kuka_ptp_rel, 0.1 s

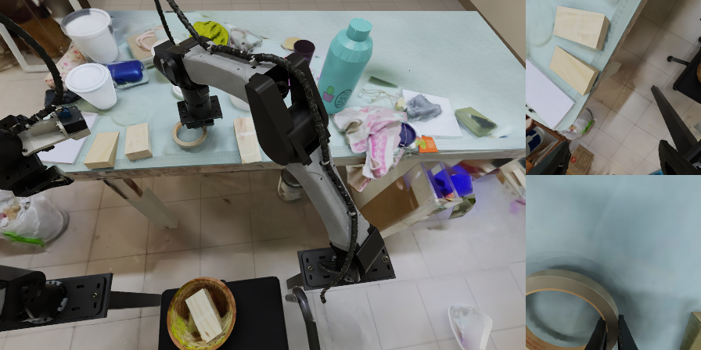R joints 39 140 122 -65 4 30, 395 0 30, 13 2 -99, 17 -99 0, 11. L joints -15 64 60 -68 1 46, 220 249 171, 29 -9 -95, -85 -49 -22, 76. Camera -43 -80 580, 45 -10 -89, -12 -99 6

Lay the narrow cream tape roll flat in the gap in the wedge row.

R: PTP_REL {A1 0.01, A2 0.05, A3 -0.01, A4 -0.01, A5 0.04, A6 0.00}
R: GRIP(6.0)
L: PTP_REL {A1 0.01, A2 -0.08, A3 -0.04, A4 -0.04, A5 0.04, A6 0.11}
L: GRIP(76.2)
